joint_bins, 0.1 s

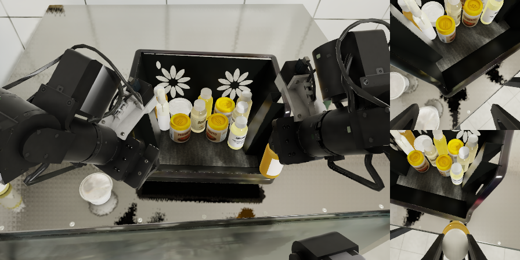R joints 7 42 51 -65 0 1, 191 -199 191, 55 8 -83, 12 -99 -2, 27. L joints -37 60 46 -40 4 2, 222 56 147, 42 -38 -82, -66 -76 2, 91. Camera -74 3 556, 63 -12 -76, -12 -99 5

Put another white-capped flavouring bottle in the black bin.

137 135 126 138 129 128 0 138 123 121 129 130 132 254
